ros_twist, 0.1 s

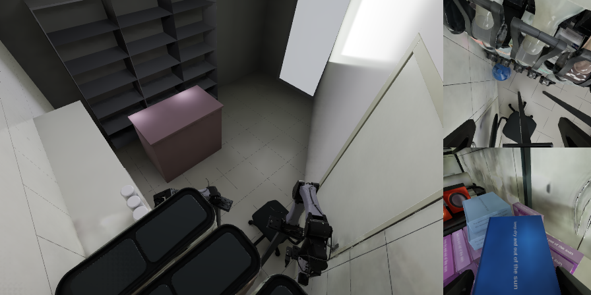R 436 -461 122, 86 46 -23, 45 -89 -12, 91. L 278 273 514, 44 -2 -90, -1 -100 1, 92. Camera 554 42 1526, -59 -25 -77, -39 92 0

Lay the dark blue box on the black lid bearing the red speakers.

right_twist: {linear: {x: 0.003, y: 0.005, z: 0.002}, angular: {x: 0.00, y: 0.00, z: 0.00}}
right_gripper: {position: 0.092}
left_twist: {linear: {x: 0.000, y: 0.000, z: 0.000}, angular: {x: 0.00, y: 0.00, z: 0.00}}
left_gripper: {position: 0.092}
